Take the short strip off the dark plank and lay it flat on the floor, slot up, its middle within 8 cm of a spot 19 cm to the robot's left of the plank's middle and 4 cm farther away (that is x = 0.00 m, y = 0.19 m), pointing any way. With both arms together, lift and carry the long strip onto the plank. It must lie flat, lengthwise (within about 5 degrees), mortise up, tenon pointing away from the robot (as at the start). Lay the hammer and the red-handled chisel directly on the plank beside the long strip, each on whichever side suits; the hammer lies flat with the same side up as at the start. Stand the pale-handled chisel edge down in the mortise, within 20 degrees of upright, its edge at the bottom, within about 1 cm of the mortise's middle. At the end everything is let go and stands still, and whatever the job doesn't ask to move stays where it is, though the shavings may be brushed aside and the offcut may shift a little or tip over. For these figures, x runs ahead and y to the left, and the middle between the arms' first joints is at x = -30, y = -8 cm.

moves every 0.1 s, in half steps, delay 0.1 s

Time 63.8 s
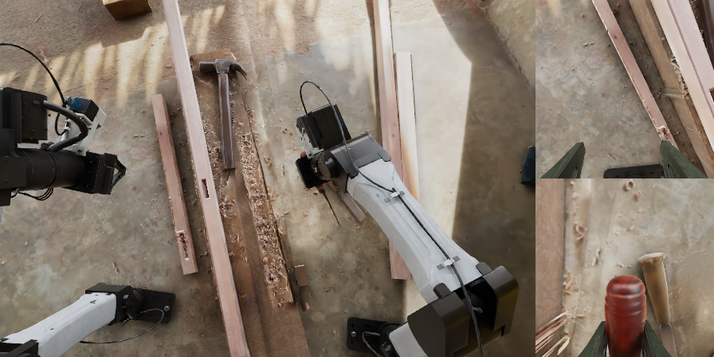C575 R523668299488597522592503538031 L422634290506595532598500480069

R458436446512514499490
R466440461514512501490
R470444461514514501490
R469448455512516501490
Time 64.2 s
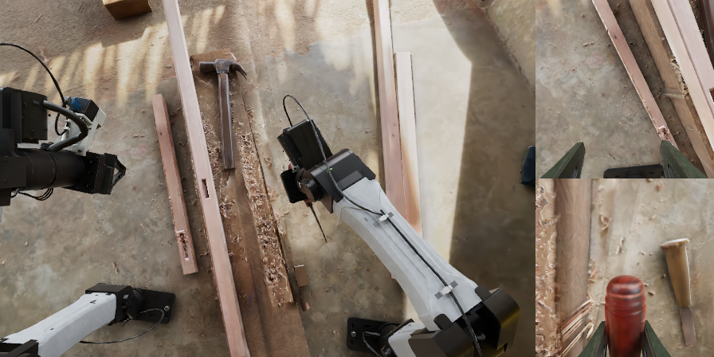C575 R515663290490597523594502535031 L422634290506595532598500480069

R460446444512514501490
R467450459512512503490
R470452461514514502490
R467454457514514501490
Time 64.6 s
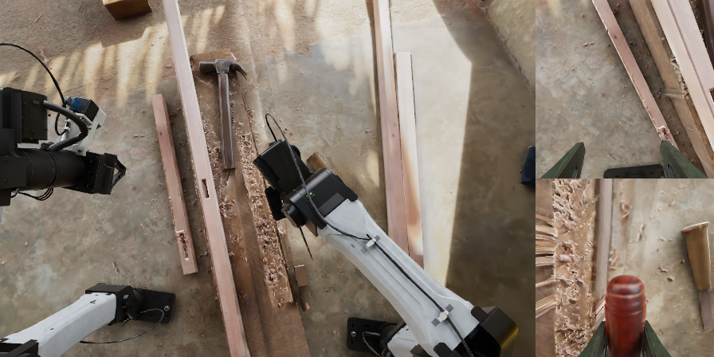C575 R508661281491597523595501532031 L422634290506595532598500480069

R458452446514514501490
R468452461514512502490
R466452467515514506490
R462450464517514506490
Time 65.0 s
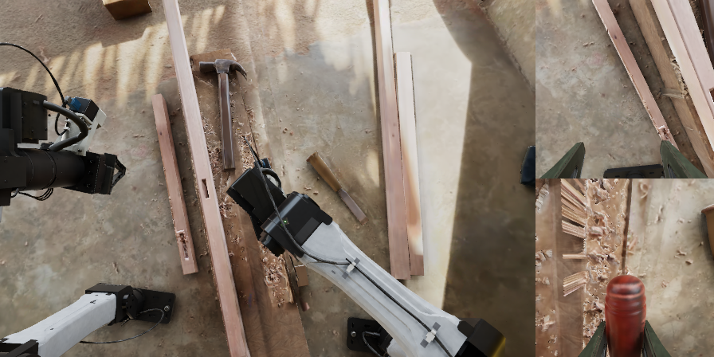C575 R501661272494597522595499531031 L422634290506595532598500480069

R451450455517514506490
R445460452517512508490
R446470462517512510490
R462474480515512508490
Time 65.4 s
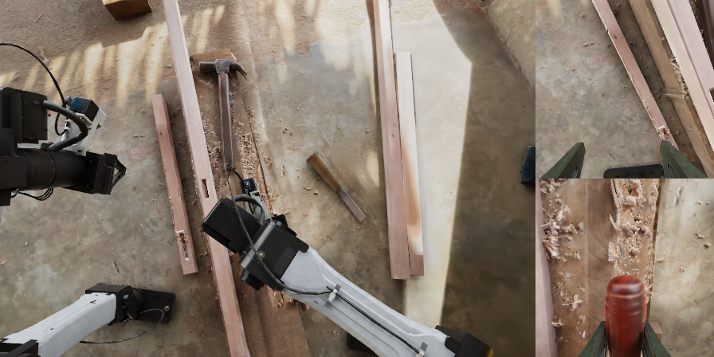C575 R494660261495597523596498528031 L422634290506595532598500480069

R473492495515510506490
R480506502513508505490
R488510505512506501490
R498520504508504497490
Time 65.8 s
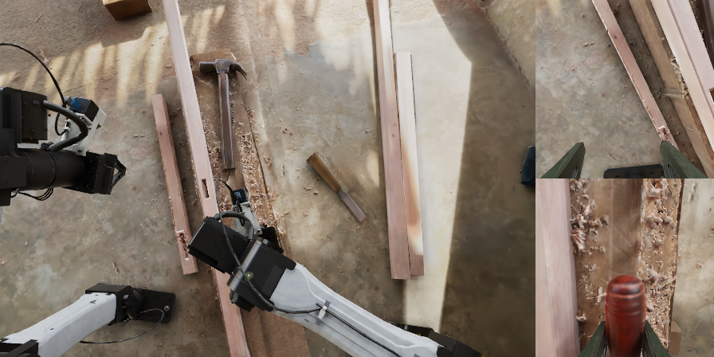C575 R489662257492596526597501526030 L422634290506595532598500480069

R497520508510504499490
R499520510508504499490
R501510510508502497490
R501506510508502497490
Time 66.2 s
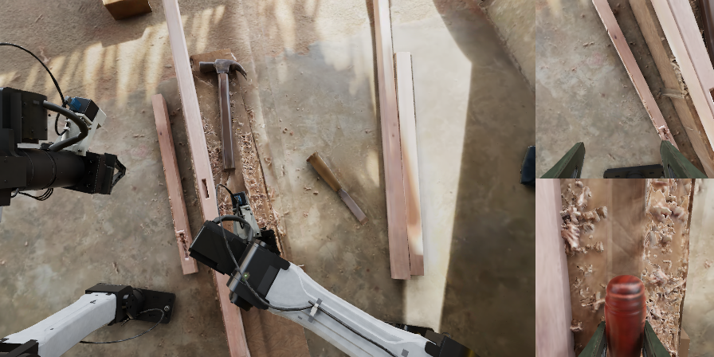C575 R488666257492596526597501525030 L422634290506595532598500480069

R499506510510502499490
R499508510510502499490
R499510510508502499490
R499510510508502499490
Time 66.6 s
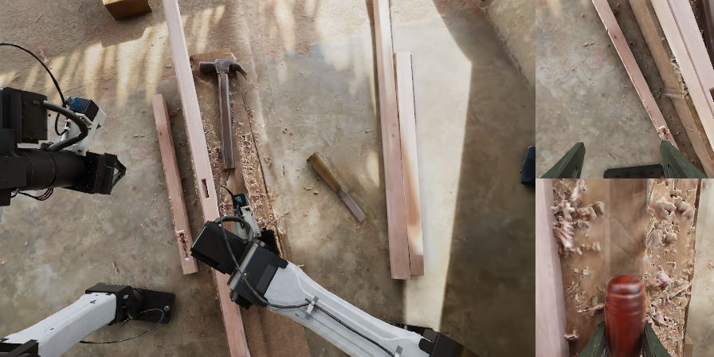C575 R488668257492596526597501524030 L422634290506595532598500480069

R499504510508502499490
R501502508508502497490
R503502506508502497490
R503502506508502497490
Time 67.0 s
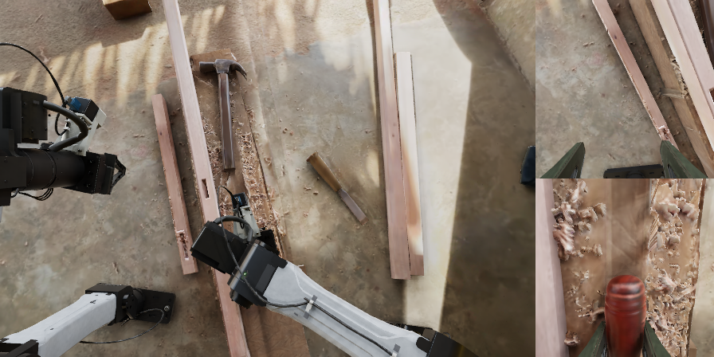C575 R488669258492596527597501524030 L422634290506595532598500480069

R503502506506500497490
R503502506506500497490
R505502506
R505502506
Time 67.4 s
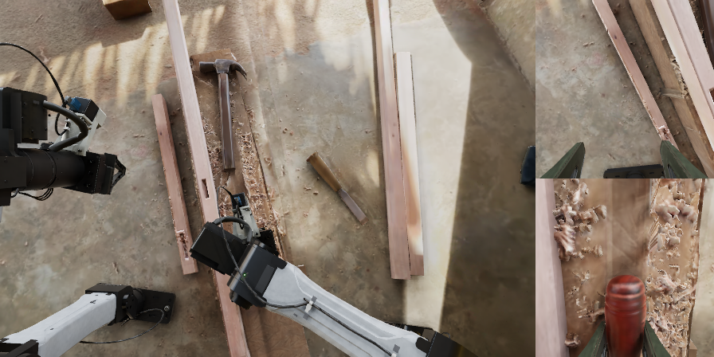C575 R487669258492596528597501524030 L422634290506595532598500480069

R504502504
R504502504
R504502504502502498524
R504502504502500498524
R504502504502500498520
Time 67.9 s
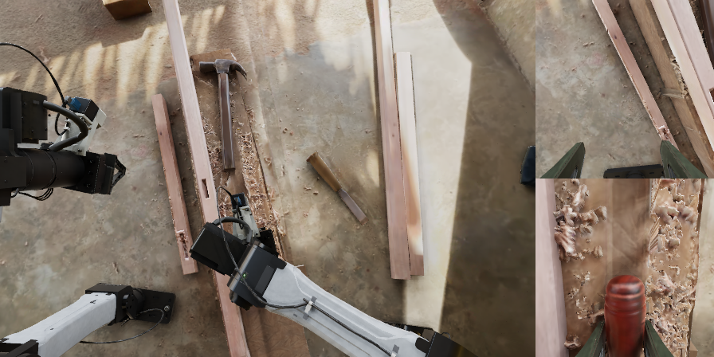C575 R488670258493595529597500524053 L422634290506595532598500480069

R500498504
R498496504
R498496502
R496490502
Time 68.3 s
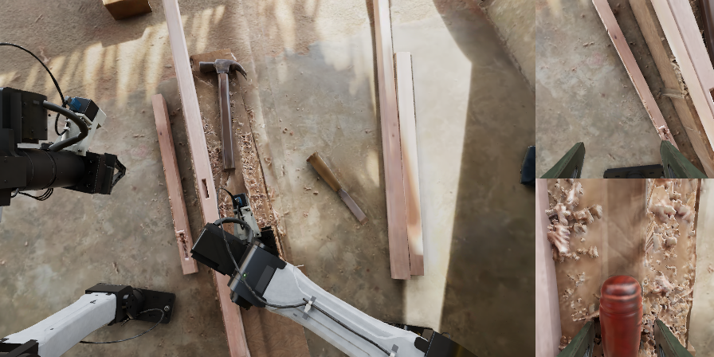C575 R488670258493595530597499524053 L422634290506595532598500480069

R496482502
R492462505
R487442509
R486424516503500506500
R492418519503498506500
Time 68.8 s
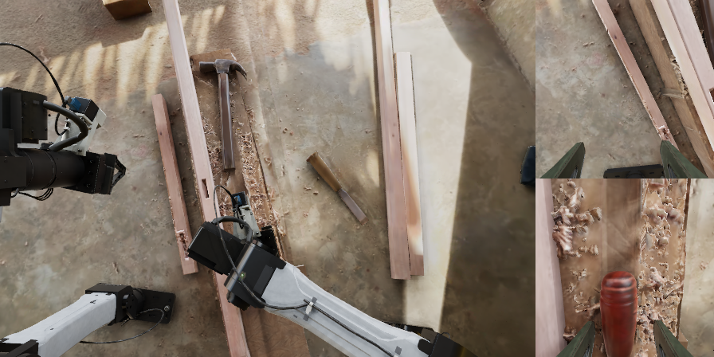C575 R488664258495596529597498524053 L422634290506595532598500480069

R516434535500492504500
R538450552498488502500
R554460557494484501500
R552464553492480505500
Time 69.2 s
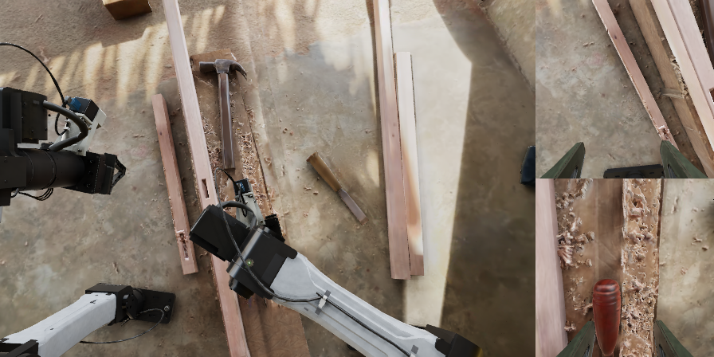C575 R495659266498596527597494525053 L422634290506595532598500480069

R548468549493476509500
R549472549493474509500
R533472531497478510500
R533480529497478508500
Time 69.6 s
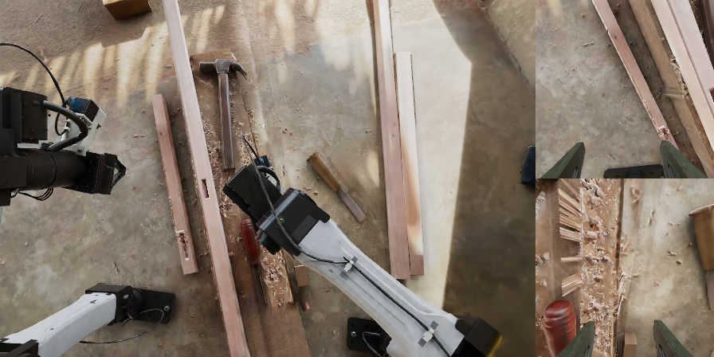C575 R505659275498597523595494532053 L422634290506595532598500480069

R540488532495476509500
R553498541493476507500
R539496528495480507500
R535502524493478507500
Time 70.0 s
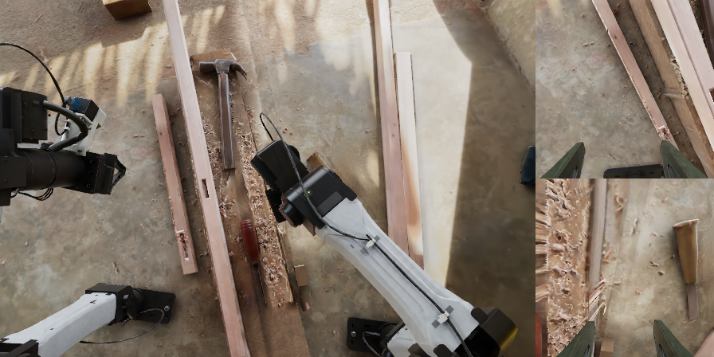C575 R512659282497598521593495537053 L422634290506595532598500480069

R537510530493478507500
R546518539490476505500
R535520528490482505500
R531526529490480505500
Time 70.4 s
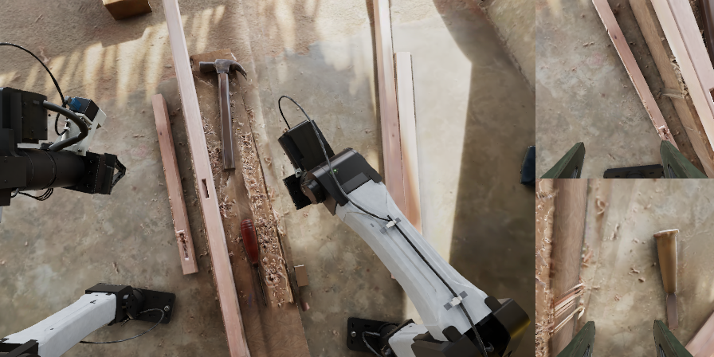C575 R522662289497598518590495544053 L422634290506595532598500480069

R532524535490478505500
R541526542490478505500
R530518535493482507500
R518506532497482508500
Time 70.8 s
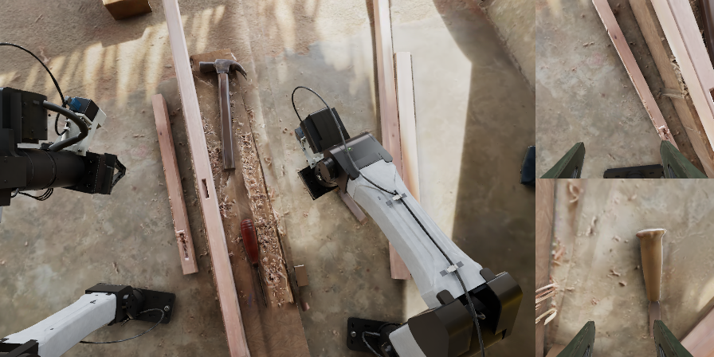C575 R529668293498599513587496550053 L422634290506595532598500480069

R510498533499484510500
R510500533499486510500
R509502529499488510500
R505500526501490510500
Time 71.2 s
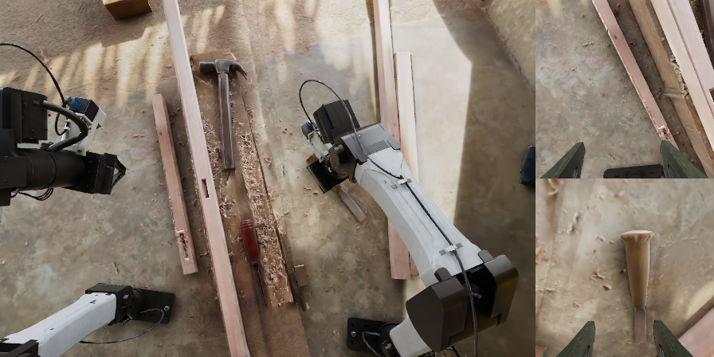C575 R534671297498599510584497555053 L422634290506595532598500480069

R499496524501490510500
R496494523501492510500
R496494521501494510500
R498494520501494510500
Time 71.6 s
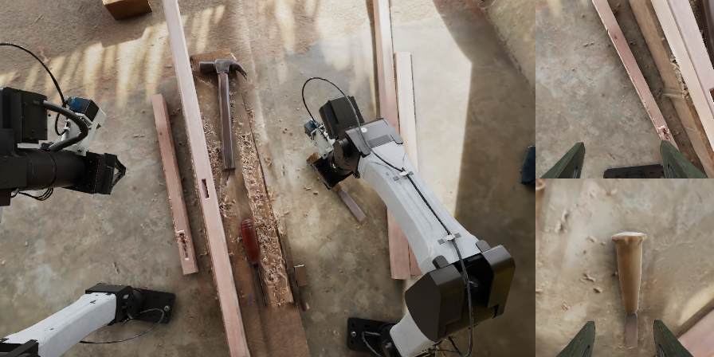C575 R537673299498600509582497558053 L422634290506595532598500480069

R500494520501494510500
R496490519501496512500
R492488515501496512500
R487486513503498512500
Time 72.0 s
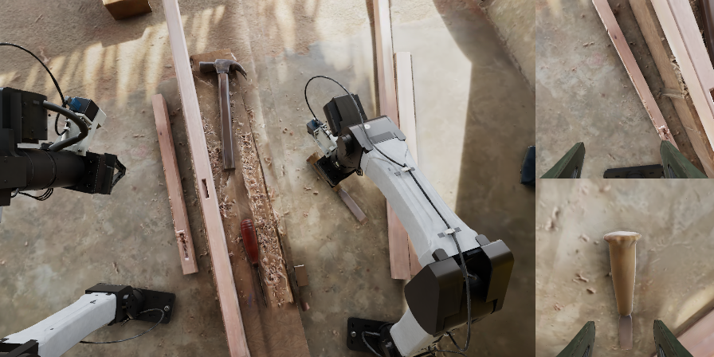C575 R538674301498600508581497559053 L422634290506595532598500480069

R487486511503498512500
R487486509501498510500
R487486509501498510500
R491488507501498508500
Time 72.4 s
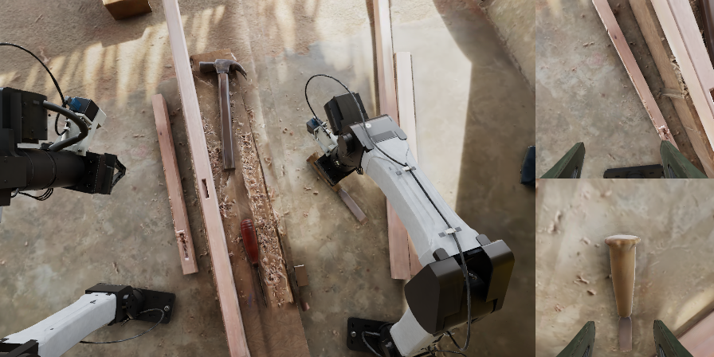C575 R538673302496600509581498559053 L422634290506595532598500480069

R494496501
hold
hold
hold
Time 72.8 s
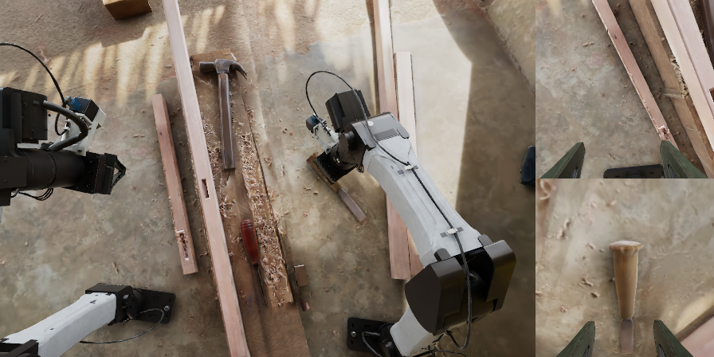C575 R537672302493599509580501560053 L422634290506595532598500480069

hold
hold
R502512500498502496508
R502522502493502495508
R502546502487502489500
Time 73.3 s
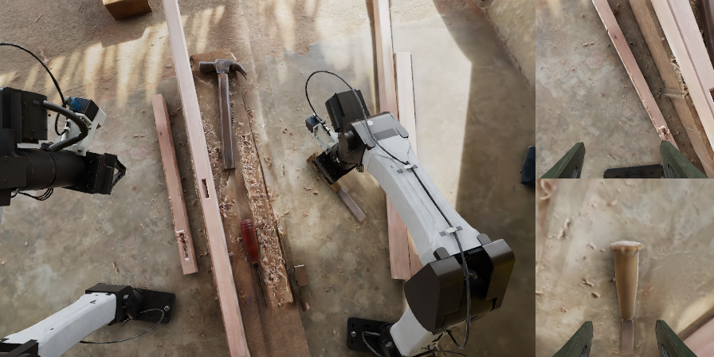C575 R536673302493599508580501560059 L422634290506595532598500480069

R502558502484502486500
R502548500489502487500
R502538502493502489500
R503528506499502490500
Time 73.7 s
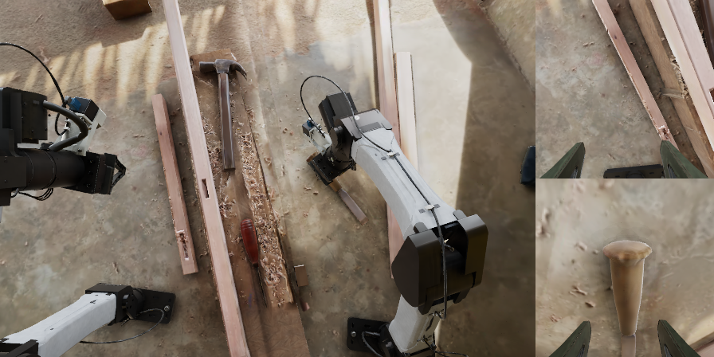C575 R537682302496600499580504559061 L422634290506595532598500480069

R503528506499502492500
R502522502501502492500
R500522504501502494500
R500520502503502494500
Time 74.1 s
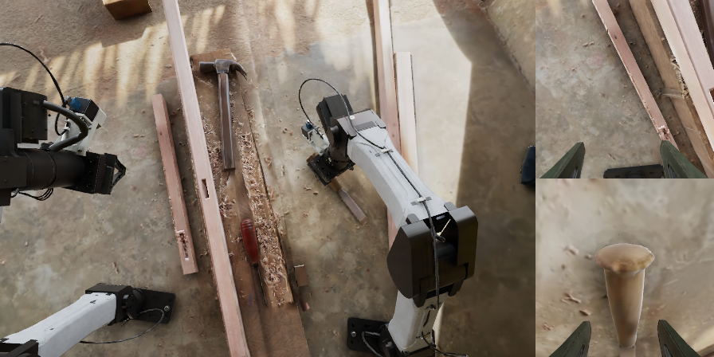C575 R537685303498600497581504559061 L422634290506595532598500480069

R502524500501502494500
R504528496499502494500
R503532492497502492500
R505536489497502492500
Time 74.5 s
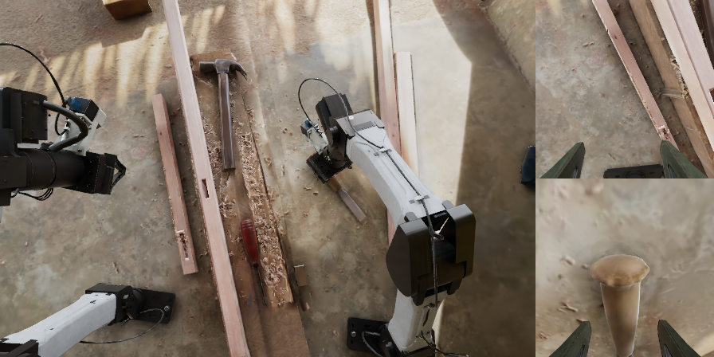C575 R536687305497600499581503559061 L422634290506595532598500480069

R505530487497502492500
R506522485497502492500
R506518485497502492500
R505516487497500492500
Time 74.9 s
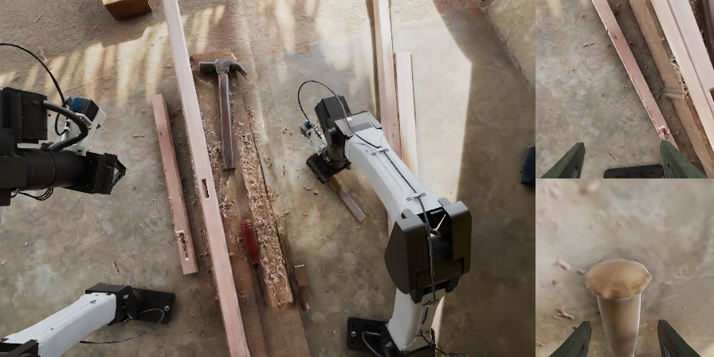C575 R536689305497600499581503559061 L422634290506595532598500480069

R505516487497500492500
R505516487497500492500
R503514490497500494500
R501508492
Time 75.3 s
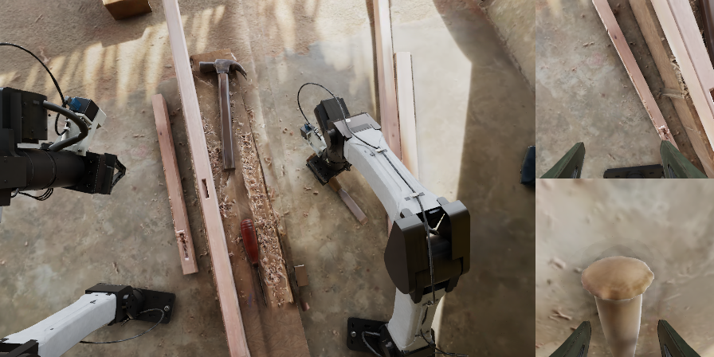C575 R537690304499600498581502559061 L422634290506595532598500480069

R502504496
hold
hold
hold
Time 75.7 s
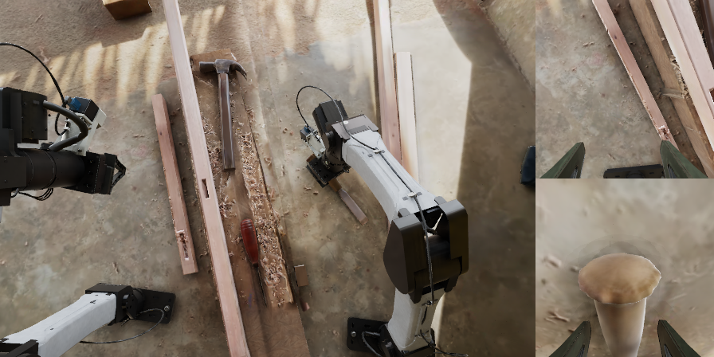C575 R537691303501600497581501559061 L422634290506595532598500480069

hold
R498498500502500500460
R498498500502500500460
R498496500500500500460
R500496500500500500470
